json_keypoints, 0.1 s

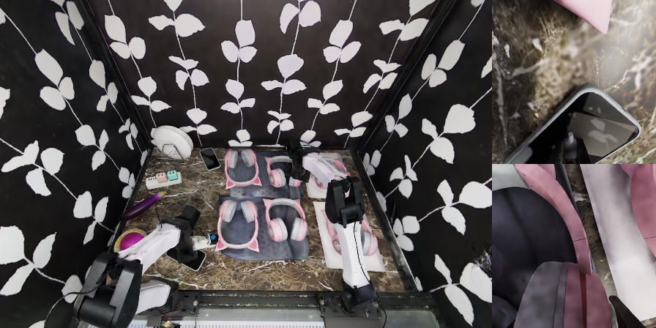R 510 -198 52, 29 -16 -94, -33 -94 7, 58. L 162 261 25, 0 0 -100, -96 -29 0, 12. Camera -109 58 897, 64 -1 -77, 0 -100 2
{"right": {"points": [475.5, -178.0, 165.4, 522.6, -161.1, 49.6, 497.1, -234.5, 54.7]}, "left": {"points": [161.9, 260.6, 145.0, 147.0, 255.9, 24.9, 177.8, 265.3, 25.0]}}

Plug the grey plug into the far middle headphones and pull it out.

{"right": {"points": [476.5, -178.0, 160.3, 525.4, -156.0, 44.2, 496.3, -239.7, 50.0]}, "left": {"points": [163.8, 260.6, 143.8, 141.4, 253.6, 23.7, 187.4, 267.7, 23.9]}}
